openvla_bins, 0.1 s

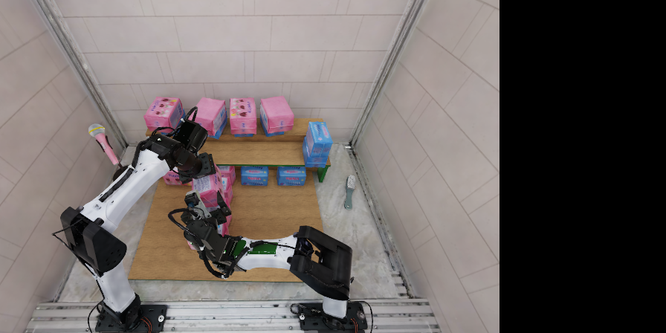R -142 107 758, -19 -67 71, -93 35 8, 92. L -157 23 800, 17 26 95, -95 31 8, 67. Camera 860, -1 -64 -77

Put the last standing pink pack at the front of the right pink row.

131 136 120 128 125 129 255 129 129 125 128 131 133 71
